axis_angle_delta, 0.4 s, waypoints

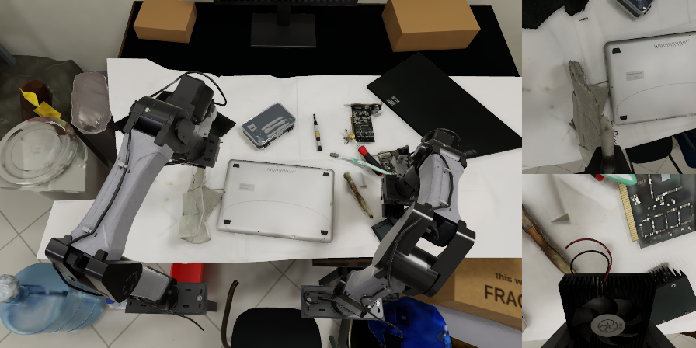R 257 -372 89, -1 1 -100, -8 -100 -1, 56. L 291 118 251, 23 -10 -97, -20 -98 5, 9. Camera -41 -26 899, 41 2 -91, 3 -100 -1

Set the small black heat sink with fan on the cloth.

right position: 0.0 0.0 0.0; rotation: -0.50 -0.86 -0.02 0.1; gripper: 4.0
left position: 1.7 -16.6 -2.5; rotation: -0.87 0.42 -0.26 5.2; gripper: 0.0
